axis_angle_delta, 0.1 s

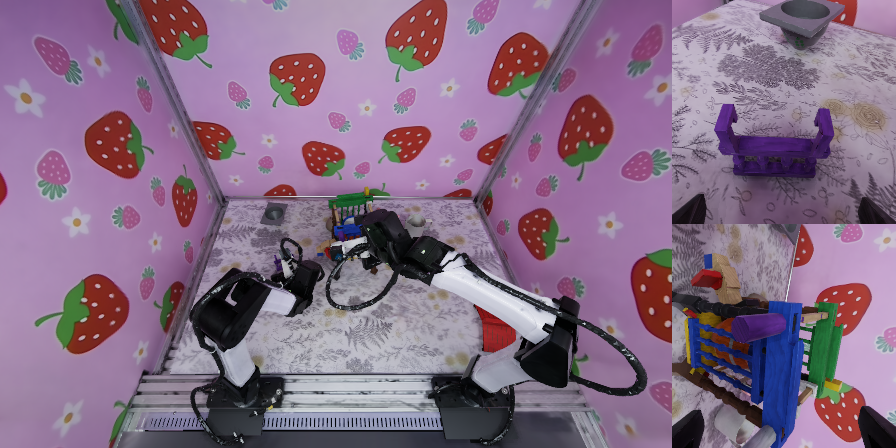R 330 -12 292, 76 32 -57, 54 18 82, 93. L 368 222 51, 81 36 -47, 42 -90 3, 91. Camera -124 55 882, 64 0 -77, 0 -100 -1

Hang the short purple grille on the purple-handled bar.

right rotation: 0.19 -0.42 -0.89 0.1; gripper: 9.4
left position: -0.6 0.5 -0.6; rotation: 0.65 0.76 0.01 2.1; gripper: 9.1
